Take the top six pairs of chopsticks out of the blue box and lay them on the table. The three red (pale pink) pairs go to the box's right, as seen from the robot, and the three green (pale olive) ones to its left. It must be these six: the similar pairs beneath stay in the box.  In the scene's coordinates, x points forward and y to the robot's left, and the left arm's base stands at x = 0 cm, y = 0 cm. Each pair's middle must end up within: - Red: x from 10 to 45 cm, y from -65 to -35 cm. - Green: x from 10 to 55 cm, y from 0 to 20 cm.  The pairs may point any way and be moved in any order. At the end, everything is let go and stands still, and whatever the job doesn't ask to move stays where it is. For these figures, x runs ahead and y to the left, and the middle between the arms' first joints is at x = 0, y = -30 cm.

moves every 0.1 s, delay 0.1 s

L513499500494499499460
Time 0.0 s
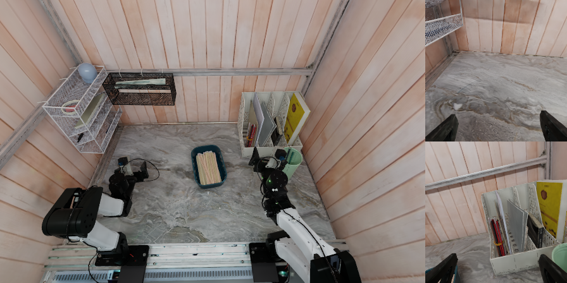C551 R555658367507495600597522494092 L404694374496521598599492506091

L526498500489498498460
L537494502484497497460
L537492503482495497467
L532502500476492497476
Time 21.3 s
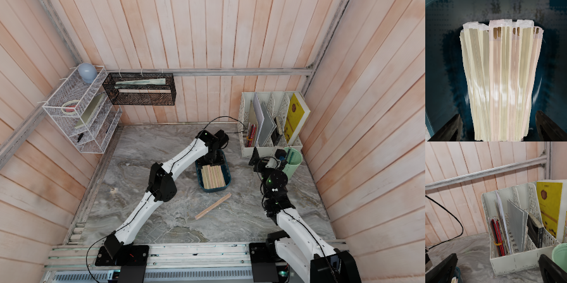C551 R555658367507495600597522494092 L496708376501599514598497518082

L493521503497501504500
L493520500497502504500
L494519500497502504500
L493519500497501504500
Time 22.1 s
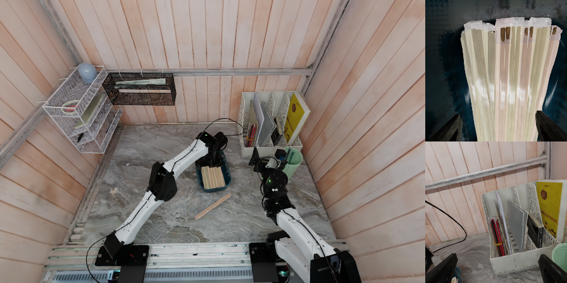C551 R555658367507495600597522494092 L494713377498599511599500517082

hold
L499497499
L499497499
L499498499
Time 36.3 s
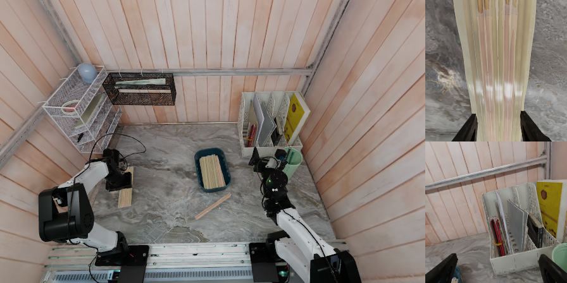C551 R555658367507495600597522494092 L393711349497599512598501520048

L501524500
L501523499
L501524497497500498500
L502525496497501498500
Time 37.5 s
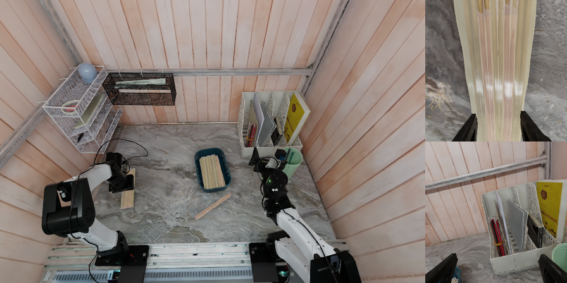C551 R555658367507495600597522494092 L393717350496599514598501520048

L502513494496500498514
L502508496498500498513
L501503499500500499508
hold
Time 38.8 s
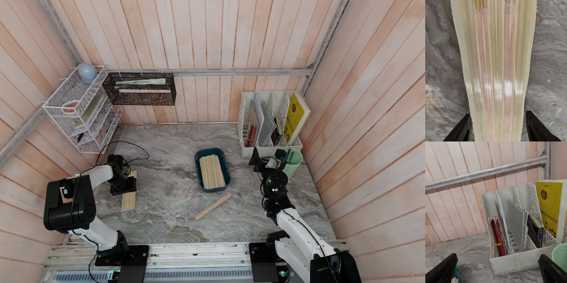C551 R555658367507495600597522494092 L394721348498599510598500520060

L503479473497500499500
L505485466496500499500
L507493458493501499500
L507497455492501498460
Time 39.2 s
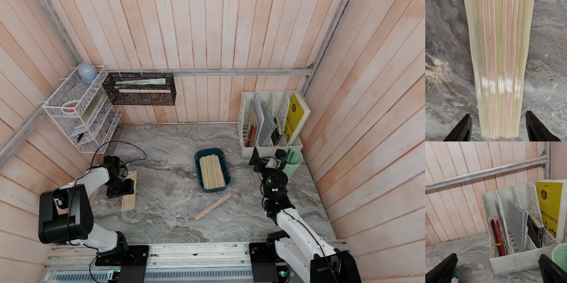C551 R555658367507495600597522494092 L394716341499600509598500520060

L506497459493501499460
L504496470495500499475
L504497475496500499495
L503498479497500500500
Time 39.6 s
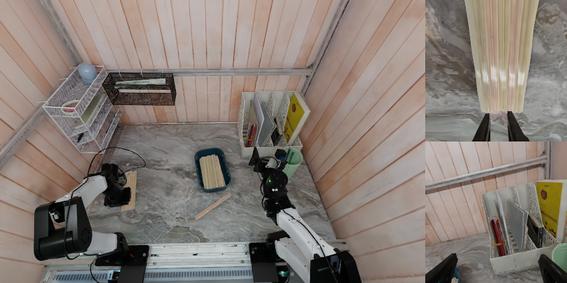C551 R555658367507495600597522494092 L396716330500600503598499520018

L503499479
L503498481498501500500
L502497485
L501497489
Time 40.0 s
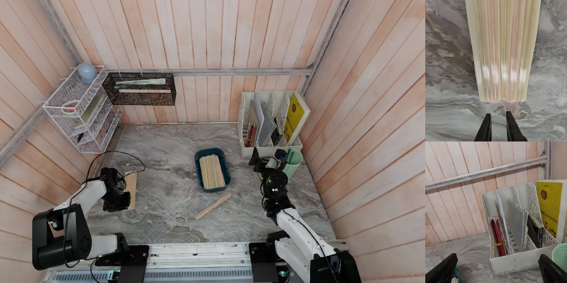C551 R555658367507495600597522494092 L396716325500600501598499520017

L501500492
L501503493
L501505493
L500505495
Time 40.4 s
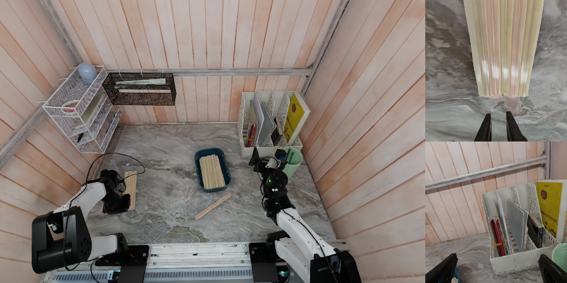C551 R555658367507495600597522494092 L397717322501600499598499519017

L499502499
hold
L499498502
L499498501
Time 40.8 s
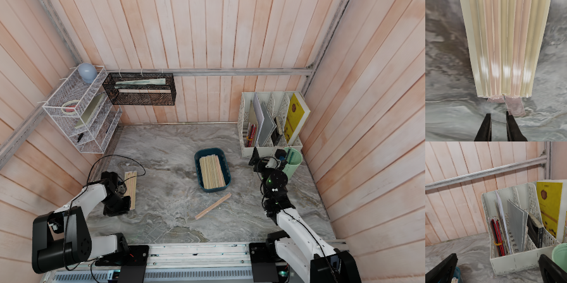C551 R555658367507495600597522494092 L397719321501600499598499519017

L499498501
L499498501
hold
hold
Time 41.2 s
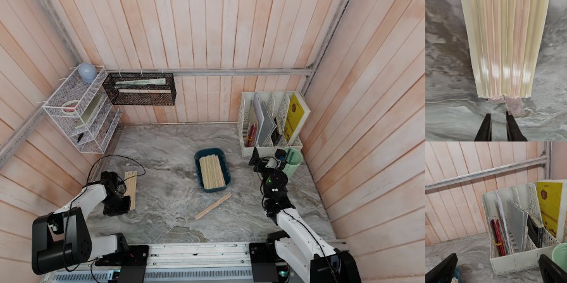C551 R555658367507495600597522494092 L397719322501600500598499519017

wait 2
L497503503
L496506506
L496509505
L498510504
L499508502
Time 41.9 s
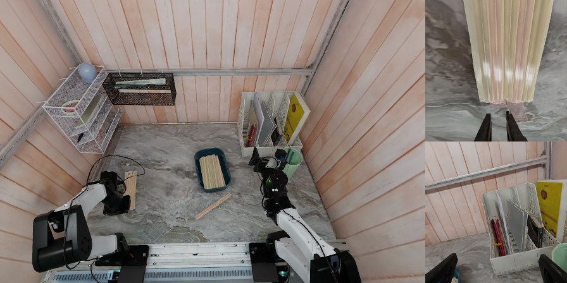C551 R555658367507495600597522494092 L396720323500600500598499519017

L500506501
L500505499
L500504499
L500504498
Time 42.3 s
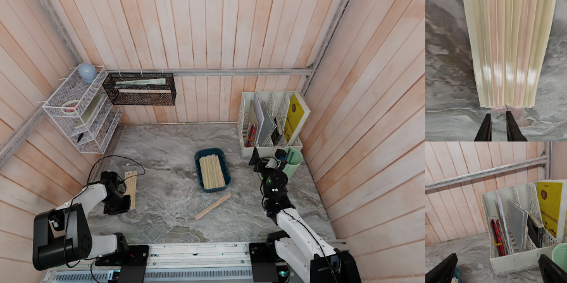C551 R555658367507495600597522494092 L396720323500600502598500519017

L500504498
L499503503
L498502509
L496500517
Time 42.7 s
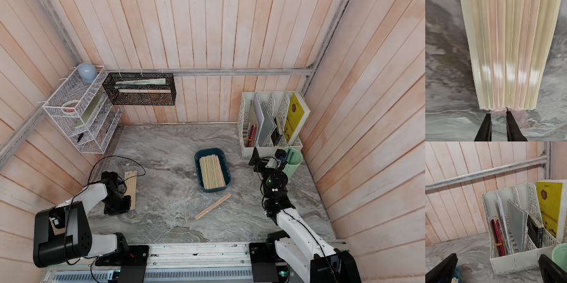C551 R555658367507495600597522494092 L396722323501600499598499519017

L495497525
L494497530
L493497533
L495497527
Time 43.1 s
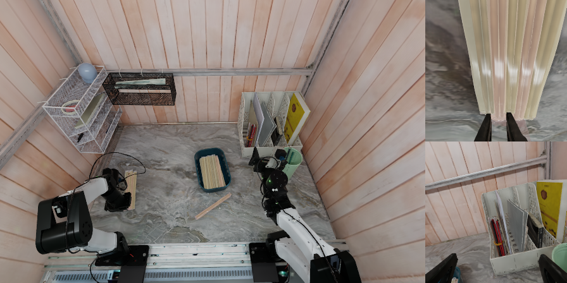C551 R555658367507495600597522494092 L395722327501600496598499519017

L497497519
L499497511
L500497508
L500497507501499500488
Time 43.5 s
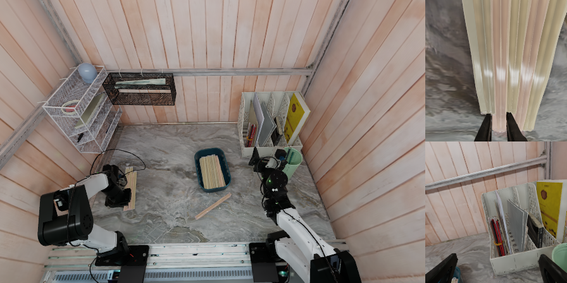C551 R555658367507495600597522494092 L394722332501600498598499519017

L500497507501499500488
L500497506
L500497504
L501498502
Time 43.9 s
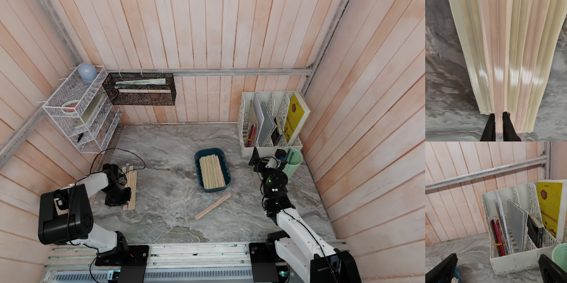C551 R555658367507495600597522494092 L393722333501600499598500520009

hold
L501494500
L501489499
L500474499
